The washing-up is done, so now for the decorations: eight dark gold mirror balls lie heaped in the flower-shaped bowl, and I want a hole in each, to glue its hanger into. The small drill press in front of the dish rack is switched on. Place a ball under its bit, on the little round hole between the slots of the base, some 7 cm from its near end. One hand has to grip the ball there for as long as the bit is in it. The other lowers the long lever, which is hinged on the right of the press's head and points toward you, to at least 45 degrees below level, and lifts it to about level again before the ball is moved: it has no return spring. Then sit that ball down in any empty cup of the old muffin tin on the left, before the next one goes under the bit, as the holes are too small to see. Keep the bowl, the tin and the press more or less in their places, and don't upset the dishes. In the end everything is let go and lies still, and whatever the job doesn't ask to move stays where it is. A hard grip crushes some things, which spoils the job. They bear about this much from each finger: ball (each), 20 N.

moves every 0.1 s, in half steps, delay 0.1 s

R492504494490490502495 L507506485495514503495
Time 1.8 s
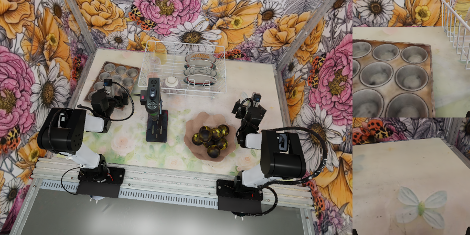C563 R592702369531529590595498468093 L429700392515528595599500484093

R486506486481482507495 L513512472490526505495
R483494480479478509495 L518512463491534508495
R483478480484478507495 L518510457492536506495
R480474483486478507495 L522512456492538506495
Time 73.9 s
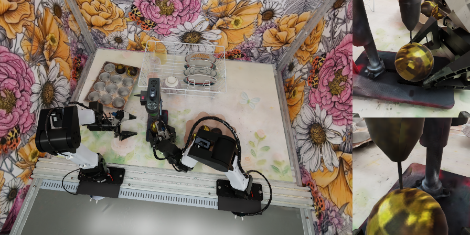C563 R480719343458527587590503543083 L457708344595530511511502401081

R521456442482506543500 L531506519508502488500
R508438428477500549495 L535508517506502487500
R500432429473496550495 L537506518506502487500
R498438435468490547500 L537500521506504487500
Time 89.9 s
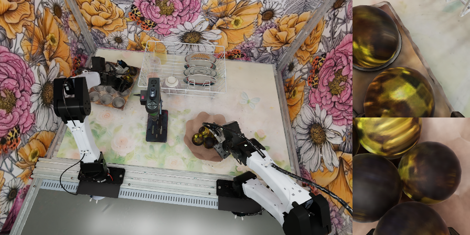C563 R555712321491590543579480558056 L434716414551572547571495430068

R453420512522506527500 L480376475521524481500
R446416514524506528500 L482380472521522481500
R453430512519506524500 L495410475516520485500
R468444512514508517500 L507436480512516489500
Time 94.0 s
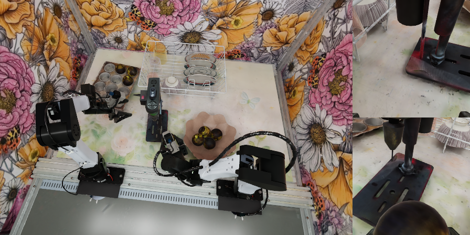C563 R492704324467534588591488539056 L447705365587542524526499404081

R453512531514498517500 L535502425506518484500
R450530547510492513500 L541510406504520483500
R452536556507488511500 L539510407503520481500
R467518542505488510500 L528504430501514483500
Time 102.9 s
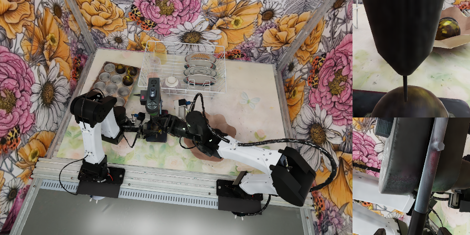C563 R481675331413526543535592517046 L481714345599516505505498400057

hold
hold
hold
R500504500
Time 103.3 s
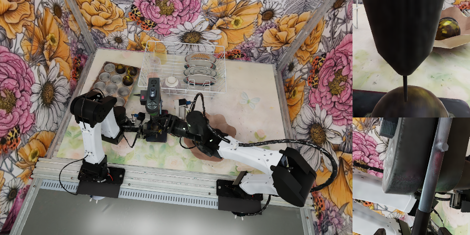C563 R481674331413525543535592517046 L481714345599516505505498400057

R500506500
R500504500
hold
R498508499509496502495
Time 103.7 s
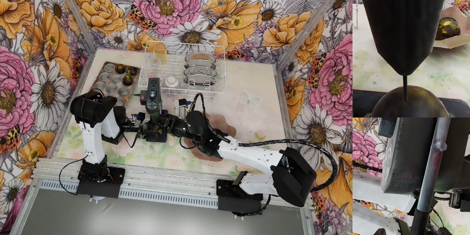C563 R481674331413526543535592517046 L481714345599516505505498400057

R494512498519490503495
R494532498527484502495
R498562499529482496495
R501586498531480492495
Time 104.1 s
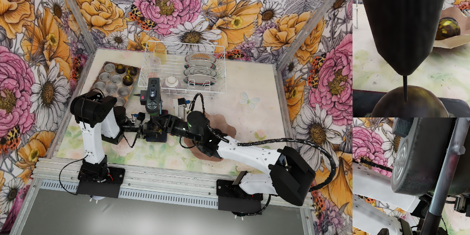C563 R480674331411521541533591525039 L481714345599516505505498400057

R501584498533480492495
R504586501535480490495
R507590504534480487495
R509586505536478483495
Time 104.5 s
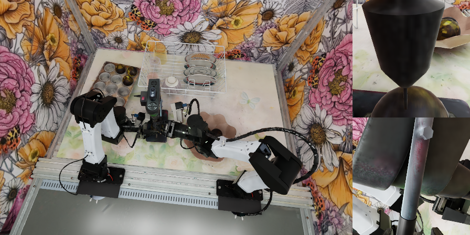C563 R480685332408518535533585540033 L481714345599516505505498400057

R513584506537478479495
R515580507538478477495
R515582510536478476495
R514580517535480474495
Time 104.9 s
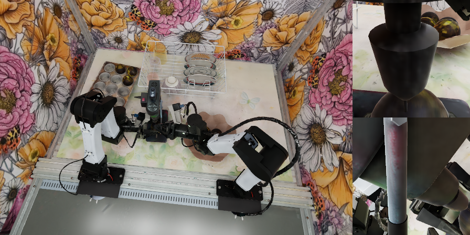C563 R480695335406520528533573560025 L481714345599516505505498400057

R513574522532482475500
R514566520522488477500
R513560519512494479500
R513544509500500484500
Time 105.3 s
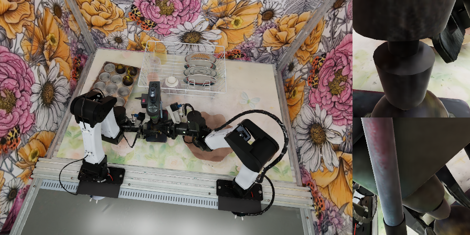C563 R481699338405522524532561573023 L481714345599516505505498400057

R513532503490504487500
R515510495485508490500
R515490489482510490500
R513464488483510496500
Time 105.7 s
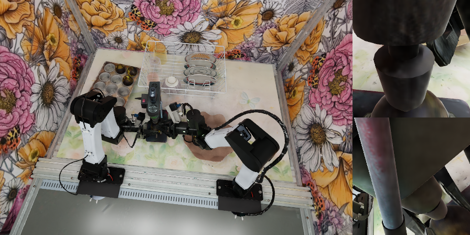C563 R481699339406525523534559573023 L481714345599516505505498400057

R507448485483510501500
R503454479474514506500
R500462469463518513500
R496460462460520516500
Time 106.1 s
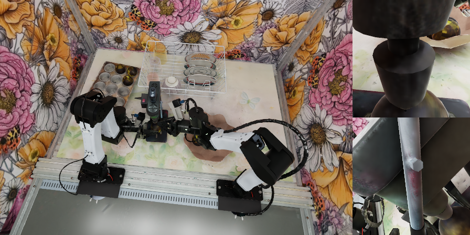C563 R483690337408526529539567563023 L481714345599516505505498400057

R497458461459520518500
R498458462457522516500
R500460463457522516500
R500458466457522513500
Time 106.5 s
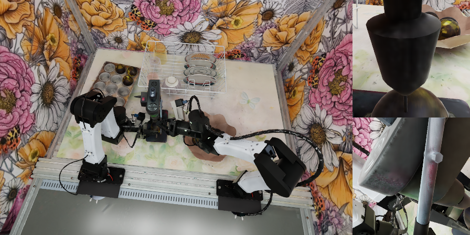C563 R483683333410524535540578548023 L481714345599516505505498400057

R501458472457522513500
R497450479461522512500
R493438486466522513500
R491436489476516513500
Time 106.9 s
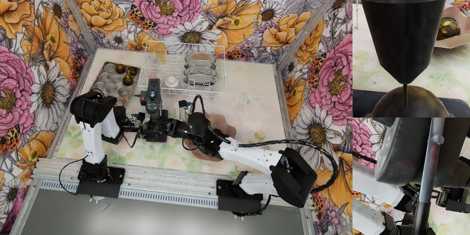C563 R483677329413527541540588526023 L481714345599516505505498400057

R489438491484510513500
R491454492491504511500
R491466492497500510500
R501476490500498503500
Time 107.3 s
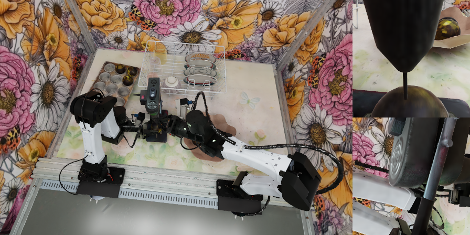C563 R483671329415530544540591515023 L481714345599516505505498400057

R509480487503496497500
R520482486505494491540 L490498497502498501500
R527484486506492487540 L480496493500496503500
R543496487507492477528 L465492491499492504500
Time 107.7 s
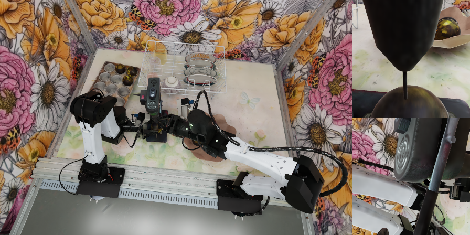C563 R484668327415531543540590515051 L481714345599516505505498400057

R559512490506492468508 L457486492500488503500
R576528488507492458505 L448480500503484503500
R583538486508490454500 L444472510506482502500
R582550483509488450500 L440460528510480501500
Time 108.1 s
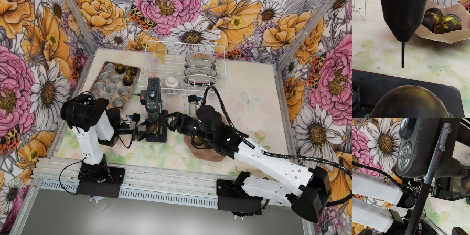C563 R494665327419538544550584520069 L474714344597520512514494401057

R581560482507486448500 L438456536512478502500
R578568480506486447500 L441460542510480501500
R578568480506486447500 L447460544509482502500
R579566478506486447500 L449462554509484502500
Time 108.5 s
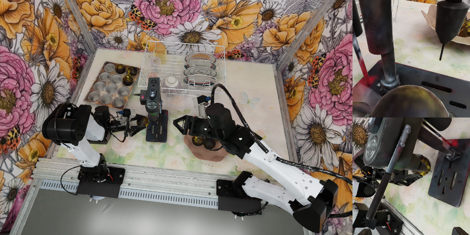C563 R506670326427553544567570526069 L463709351594522528529497404057

R582562481506486447500 L449458559510484503500
R584560482506486447500 L448462564509484505500
R584560485506488447500 L450464565508484506500
R585560483506488447500 L449468567505484510500
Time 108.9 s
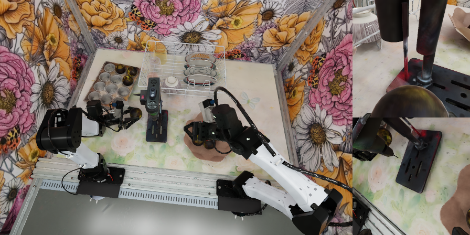C563 R518676324438566543579552533069 L455706361589524538540497408057

R587560484504488446500 L446470570505484512500
R587560484503488447500 L443472573507484514500
R587564484500488448500 L443474573507484514500
R563552485497492461500 L460482550507490511500
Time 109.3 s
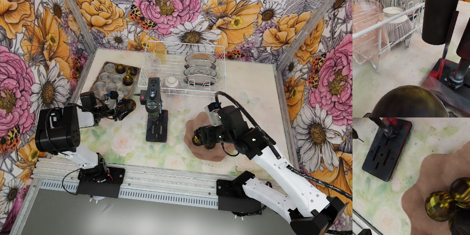C563 R529681323452576544587532538069 L447703372584528546548498412057

R558554484496492462500 L464488545504490511500
R555556481494492464500 L465488544504492511500
R557558483493494465500 L462482551507490511500
R547554482492496472500 L468480541509494511500
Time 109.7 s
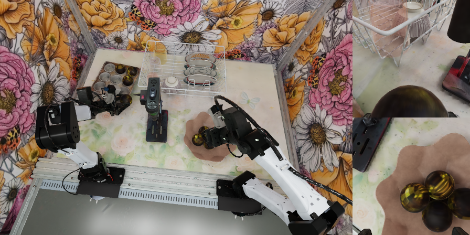C563 R537683323462580546589518542069 L442703378581533549552498415057

R541552482491496474500 L474482533509494508500
R538550483491498477500 L476484532509496508500
R537548484491498477500 L476482535509496508500
R536548483490498478500 L476478535511496509500
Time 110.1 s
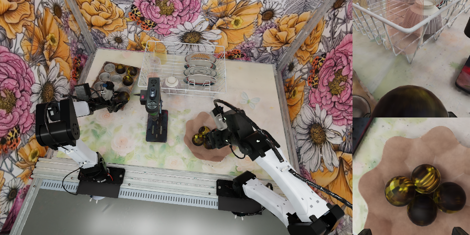C563 R541686322469583546589509544069 L438703383578537550555497417057

R533546483488498480500 L478476532512496508500
R531546482487500481500 L478478529510496506500
R531546482487500481500 L478480529510496506500
R530544481489500482500 L478478529510496506500
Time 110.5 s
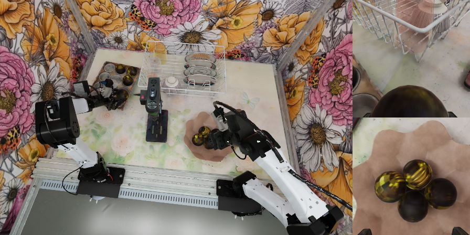C563 R544687322472584546589505545069 L437703385577538551556498417057

R526542482489500485500 L484478525513498506500
R520540483488500487500 L486478520513498506500
R519538484488502490500 L487478518515500504500
R516538485488502490500 L489476517513500503500
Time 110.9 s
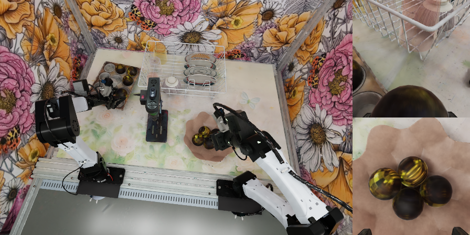C563 R545687322474584547589502545069 L436703386576540552557498418057

R516538485488502490500 L489476517513500503500
R514536483488502490500 L490474518513500503500
R512530486488500492500 L493476515513500503500
R508518491491500495500 L495482509510500503500
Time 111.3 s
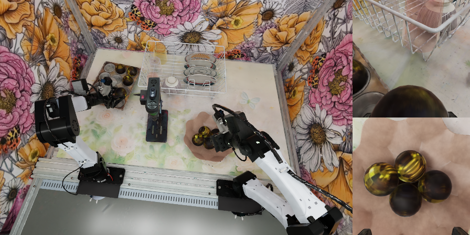C563 R546690321477586545590501545069 L435702387575539553557500418057

R504510495 L498486506509500502500
R500506497 L499488504507500501500
L499488504506500500500
L500490503
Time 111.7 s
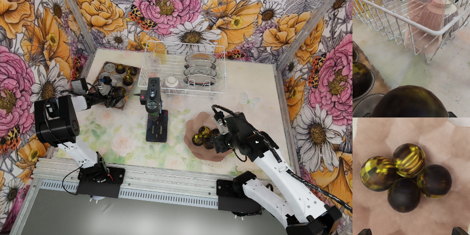C563 R547691320478588543590501545069 L434702388575538554557502418057

L500492500
L501494498
L501496498
hold
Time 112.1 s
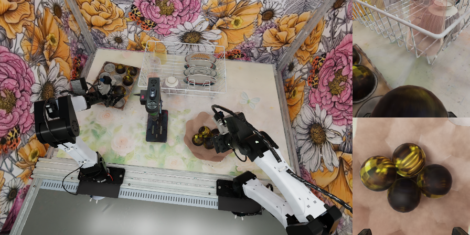C563 R547691320478588543590501545069 L434700389575538555557504418057

hold
hold
hold
hold
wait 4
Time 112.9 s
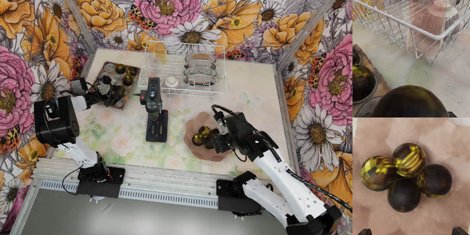C563 R547692320478588543590501545069 L434700389575537555557504418057

R493500502500490497500
R489502504500480494500
R479506506499466489500
R472504511500456487500
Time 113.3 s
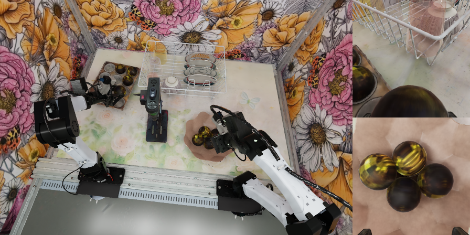C563 R547693320479590539587499549069 L434700388575537554557504418057

R466502516500448487500 L494506508495498503500
R460494519502446488500 L486512517492496506500
R456488523505444488500 L473516538487494512500
R456486523506442490500 L463524553483490517500
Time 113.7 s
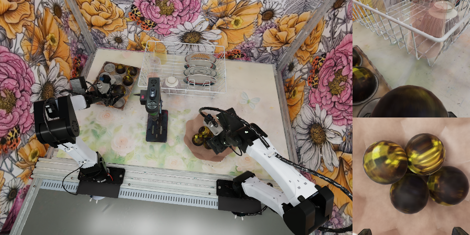C563 R544698321480594529575496566069 L433699390575538554557504418057

R459490523503444490500 L455534562479488519500
R462496520503444490500 L452540559476486522500
R463498519502444488500 L449542559476486522500
R462500517502442488500 L449544559476486522500
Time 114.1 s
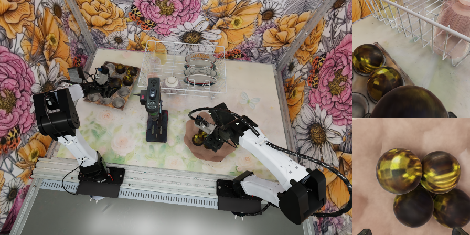C563 R539699323480596521555493583069 L428699401570545555560504420057

R463500519501442490500 L449548559475486523500
R466502516499442489500 L451554558475486523500
R467504514499444489500 L459562557475486523500
R468508512499442489500 L466570555472488524500
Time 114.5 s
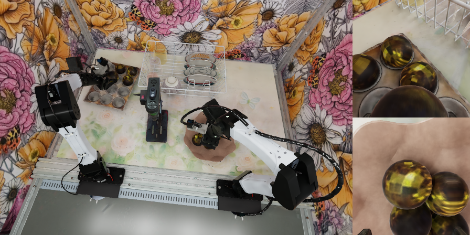C563 R534702326482598513531493595069 L421701413563554556564504423057

R474514509498444487500 L481574544473492522500
R477518509498444487500 L493576536475494520500
R478528510499444486500 L506568518479498516500
R480536514499444486500 L508560509483500514500
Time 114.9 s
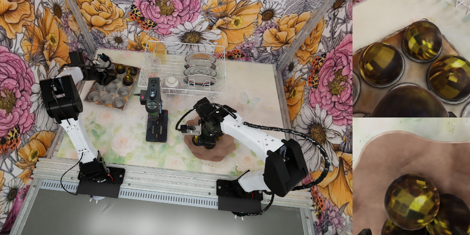C563 R530707327487599505502495600069 L418709422557563552567502426057

R486542514500450487500 L505550507484500513500
R490542515499456489500 L502546507487500512500
R495534509499468492500 L500538506491500511500
R499532502498476490500 L501534498491500511500
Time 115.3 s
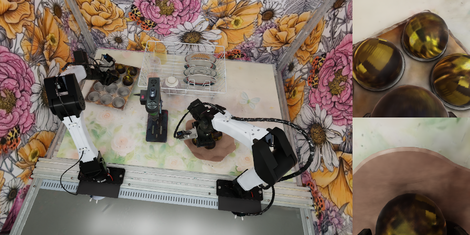C563 R528714329491600501483498598069 L419712423556566550567500425057

R501520498498484493500 L500530497492500509500
R505512494498490493500 L500530497492500509500
R506506492500492494495 L501528498494500508514
R508506491497494495495 L501528498494500508511
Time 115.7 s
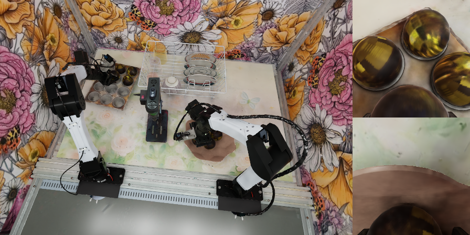C563 R527717330492600501476497597068 L419713423555568550567501426062

R509504489497496495495 L501524498495500506505
R509504489497496495495 L498516499496500505500
R508504491497496495495 L497506500
R508504491497498495495
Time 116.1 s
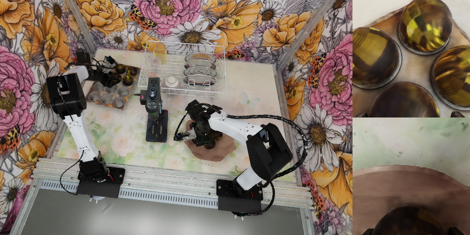C563 R527717330492600501475497597062 L419716422553570548566500425068

R506502492497498497495
R505502494497500497495
R504502495
hold
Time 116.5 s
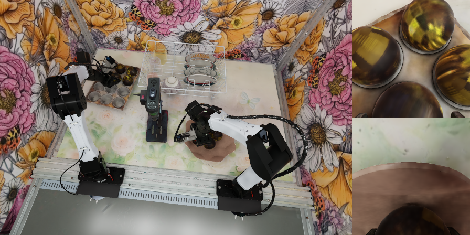C563 R528717329494600500474498596057 L419716423553570548567501425068

hold
R494494500502506504500 L498490493498500499500
R490486499504510508500 L496480489
R483476501504514514500 L491462482496500499500
R477466502507518519500 L488442480
